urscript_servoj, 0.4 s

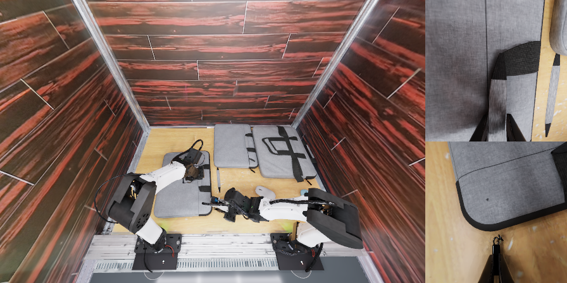R joints 64 93 34 7 -9 -10, 133 25 19, 13 60 -79, 97 -23 -2, 8. L joints -26 96 55 -30 6 -31, 308 138 46, 25 -23 -94, 4 -97 25, 18. Camera -46 59 801, 63 0 -78, -1 -100 -1
servoj([1.1156, 1.6304, 0.5924, 0.1203, -0.1526, -0.1734]) # right
rq_move(234) # right
servoj([-0.4566, 1.6760, 0.9680, -0.5154, 0.1002, -0.5417]) # left
rq_move(206) # left

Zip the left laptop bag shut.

servoj([1.2891, 1.6136, 0.5941, 0.0875, 0.0615, 0.0802]) # right
rq_move(255) # right
servoj([-0.4388, 1.6919, 0.9564, -0.4855, 0.0611, -0.5004]) # left
rq_move(255) # left
